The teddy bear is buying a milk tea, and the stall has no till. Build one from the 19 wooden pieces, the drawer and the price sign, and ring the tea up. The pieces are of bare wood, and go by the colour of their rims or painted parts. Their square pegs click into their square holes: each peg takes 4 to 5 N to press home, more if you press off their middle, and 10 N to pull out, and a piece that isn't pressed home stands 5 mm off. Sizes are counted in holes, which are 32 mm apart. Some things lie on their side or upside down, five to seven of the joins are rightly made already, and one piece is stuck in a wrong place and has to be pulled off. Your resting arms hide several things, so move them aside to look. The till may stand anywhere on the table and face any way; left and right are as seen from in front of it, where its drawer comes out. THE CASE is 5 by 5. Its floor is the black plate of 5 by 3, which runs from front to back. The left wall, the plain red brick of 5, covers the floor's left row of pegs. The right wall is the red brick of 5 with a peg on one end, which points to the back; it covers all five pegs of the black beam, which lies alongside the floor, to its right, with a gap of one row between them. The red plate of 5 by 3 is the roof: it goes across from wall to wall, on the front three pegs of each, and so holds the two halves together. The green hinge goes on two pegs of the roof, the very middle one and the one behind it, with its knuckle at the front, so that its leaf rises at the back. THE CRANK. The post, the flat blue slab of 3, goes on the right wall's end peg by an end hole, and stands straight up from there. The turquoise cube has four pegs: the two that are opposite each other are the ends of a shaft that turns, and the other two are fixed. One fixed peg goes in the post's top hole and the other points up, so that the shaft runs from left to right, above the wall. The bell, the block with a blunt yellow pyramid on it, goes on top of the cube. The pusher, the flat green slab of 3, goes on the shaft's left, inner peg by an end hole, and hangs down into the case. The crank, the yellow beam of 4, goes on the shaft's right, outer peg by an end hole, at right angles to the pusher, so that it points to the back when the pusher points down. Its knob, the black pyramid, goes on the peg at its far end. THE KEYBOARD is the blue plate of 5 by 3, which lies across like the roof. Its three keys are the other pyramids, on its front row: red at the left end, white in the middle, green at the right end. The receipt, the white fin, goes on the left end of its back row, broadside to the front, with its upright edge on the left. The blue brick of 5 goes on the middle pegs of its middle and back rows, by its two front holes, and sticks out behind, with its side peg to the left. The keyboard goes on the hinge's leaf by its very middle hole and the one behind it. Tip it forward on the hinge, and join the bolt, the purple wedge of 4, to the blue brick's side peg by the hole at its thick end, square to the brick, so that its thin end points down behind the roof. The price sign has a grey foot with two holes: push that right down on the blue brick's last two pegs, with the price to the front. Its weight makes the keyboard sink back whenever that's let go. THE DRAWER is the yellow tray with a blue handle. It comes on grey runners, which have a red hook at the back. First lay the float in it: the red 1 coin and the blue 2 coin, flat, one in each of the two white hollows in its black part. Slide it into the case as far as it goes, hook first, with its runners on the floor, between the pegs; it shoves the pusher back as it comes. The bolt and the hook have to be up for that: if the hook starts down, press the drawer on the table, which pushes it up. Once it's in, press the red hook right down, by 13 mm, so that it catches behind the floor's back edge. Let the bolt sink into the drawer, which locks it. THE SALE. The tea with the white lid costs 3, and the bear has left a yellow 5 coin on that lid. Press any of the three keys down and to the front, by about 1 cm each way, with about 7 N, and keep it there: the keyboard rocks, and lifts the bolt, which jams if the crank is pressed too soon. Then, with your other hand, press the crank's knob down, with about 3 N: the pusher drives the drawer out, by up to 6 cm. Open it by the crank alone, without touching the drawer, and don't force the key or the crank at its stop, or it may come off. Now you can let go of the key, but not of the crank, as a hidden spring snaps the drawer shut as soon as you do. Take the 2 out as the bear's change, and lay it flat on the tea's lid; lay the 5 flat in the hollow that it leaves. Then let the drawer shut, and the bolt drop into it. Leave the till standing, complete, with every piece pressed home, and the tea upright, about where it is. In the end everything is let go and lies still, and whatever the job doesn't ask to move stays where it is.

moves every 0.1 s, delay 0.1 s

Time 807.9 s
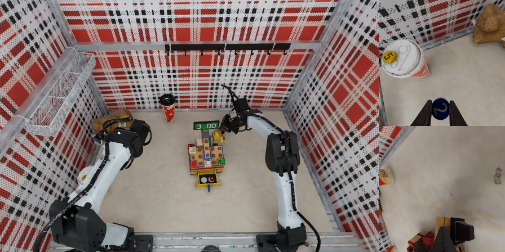C550 R543703419448578534577561479000 L423663348436573523534500594022

L459487481500485502490
L458486484500486502490
L458484488501486502490
L472485494502492502490
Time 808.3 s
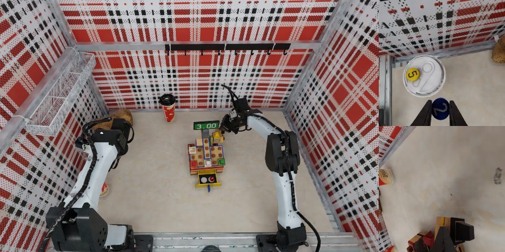C550 R543703419448578534577561479000 L408662342432573509515502599022

L479493499502495502490
L482500501502496502490
L481504502502496502490
L482507501501496501490
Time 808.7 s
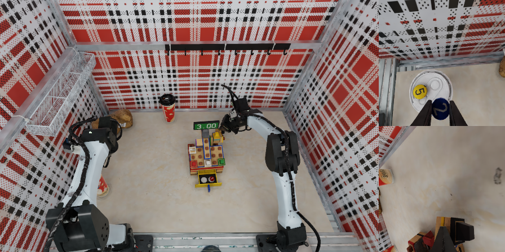C550 R543703419448578534577561479000 L402662342431572506509501600022

L489504502
L494504502
L499504502
L500506500
